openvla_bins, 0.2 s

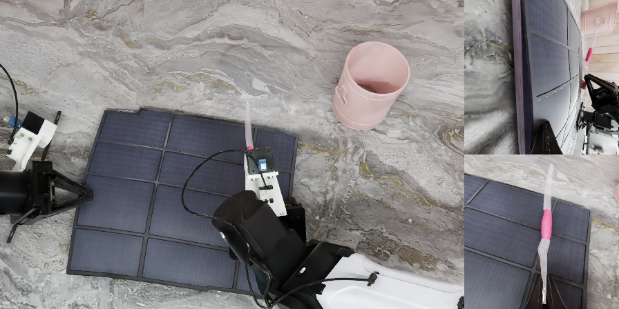R 35 69 857, -11 -38 92, 99 -13 7, 5. L -213 59 863, 81 7 58, 57 -31 -76, 0. Camera 848, 7 -44 -90

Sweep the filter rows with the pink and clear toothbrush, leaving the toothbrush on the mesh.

128 124 116 130 128 128 0 128 128 128 128 128 128 0
